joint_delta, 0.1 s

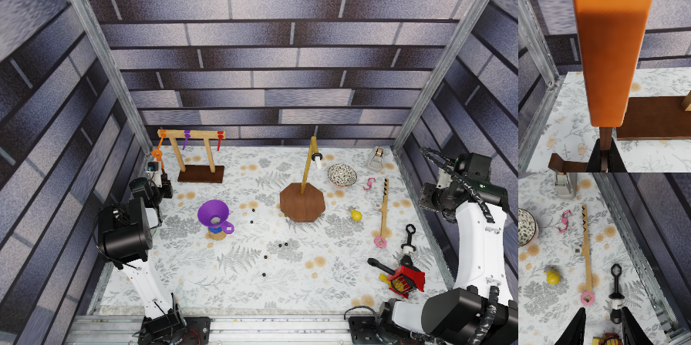R joints -24 74 80 -63 0 0, 290 -436 250, 49 -22 -85, -41 -91 0, 35. L joints 20 113 50 46 20 9, 501 424 98, 96 -1 -28, -3 -100 -6, 6. Camera -120 59 893, 63 0 -78, 0 -100 0

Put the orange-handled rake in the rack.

R500500500500500500501 L496507521493496496494
